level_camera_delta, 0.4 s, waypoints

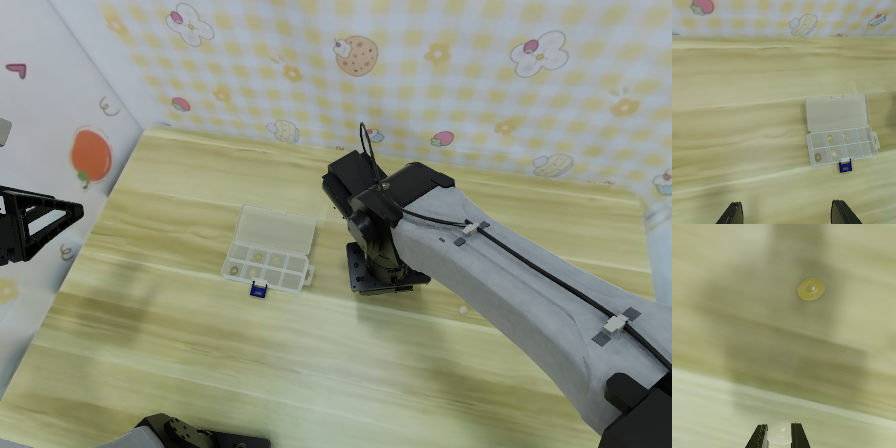R 40 548 159, 0 100 0, 100 0 9, 14. L -341 363 198, 40 72 57, 91 -22 -35, 49. Camera 615, -5 91 42, 100 6 0

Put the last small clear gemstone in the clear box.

R368503521499503500486 L500500500500500500499
